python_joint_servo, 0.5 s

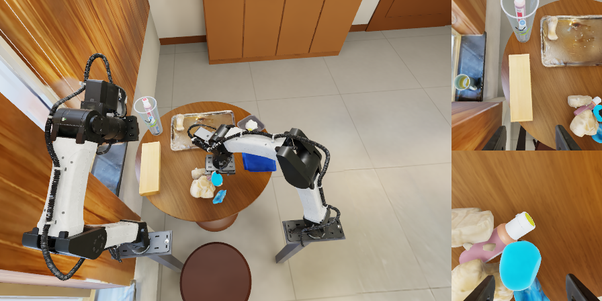R joints 54 115 90 -60 -2 56, 228 16 69, 1 8 -100, -3 -100 -8, 63. L joints -12 72 98 -83 -7 -11, 260 274 331, 55 1 -84, 1 -100 0, 43. Camera -193 2 900, 53 -2 -85, -7 -100 -3
right.servo_j([0.945, 2.011, 1.565, -1.053, -0.038, 0.977])
right.gripper.move(0.063)
left.servo_j([-0.213, 1.251, 1.703, -1.453, -0.120, -0.188])
left.gripper.move(0.043)

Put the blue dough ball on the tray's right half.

right.servo_j([0.956, 1.959, 1.532, -1.026, -0.067, 0.995])
left.gripper.move(0.044)
